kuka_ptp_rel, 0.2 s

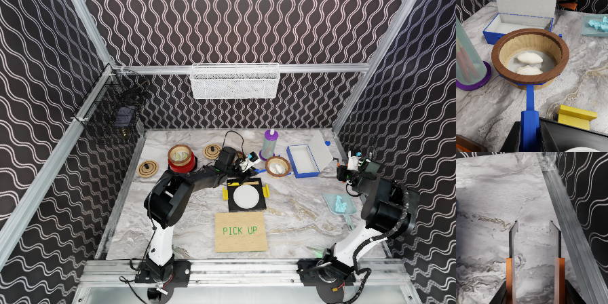R joints -30 103 51 12 -17 -13, 416 -493 59, 78 -12 -62, -17 -99 -2, 44. L joints -34 114 69 11 33 20, 381 -60 100, 27 -83 -49, -95 -31 0, 16. Camera -124 53 879, 62 1 -78, 0 -100 -1

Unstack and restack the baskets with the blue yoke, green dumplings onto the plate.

R: PTP_REL {A1 0.01, A2 1.73, A3 -0.43, A4 2.18, A5 -0.04, A6 0.26}
R: GRIP(43.5)
L: GRIP(0.0)
